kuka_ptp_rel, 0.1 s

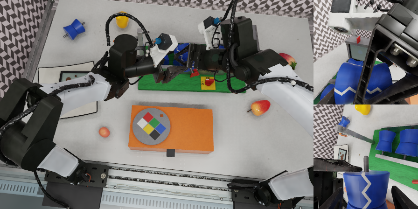R joints 30 96 75 -25 -26 32, 358 -9 198, 32 70 -64, 28 -72 -64, 71. L joints -27 94 45 34 39 9, 351 8 205, 39 -90 -18, -92 -40 1, 64. Camera -11 50 799, 33 2 -94, 10 -99 1

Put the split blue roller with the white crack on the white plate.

R: PTP_REL {A1 -0.89, A2 0.07, A3 1.40, A4 -2.24, A5 -0.57, A6 -0.95}
R: GRIP(71.6)
L: GRIP(23.3)
